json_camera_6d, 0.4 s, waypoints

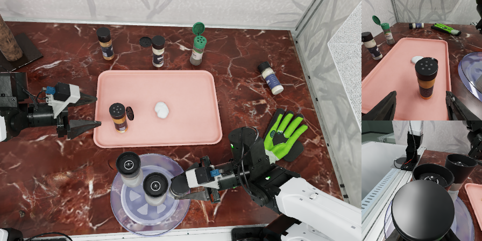R -7 158 593, -96 27 9, -22 -91 35, 37. L -223 -23 655, 89 -8 44, 27 88 -38, 66. Camera 711, 10 -44 -89
{"right": {"position": [-0.007, 0.158, 0.593], "rotation": [-0.177, -0.312, -0.933, -0.223, -0.911, 0.347], "gripper": 0.037}, "left": {"position": [-0.223, -0.023, 0.655], "rotation": [0.362, -0.462, -0.810, 0.269, 0.883, -0.384], "gripper": 0.066}}

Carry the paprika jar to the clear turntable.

{"right": {"position": [-0.003, 0.175, 0.597], "rotation": [-0.195, -0.355, -0.915, -0.261, -0.880, 0.397], "gripper": 0.000}, "left": {"position": [-0.234, -0.017, 0.667], "rotation": [0.360, -0.474, -0.804, 0.284, 0.876, -0.389], "gripper": 0.066}}
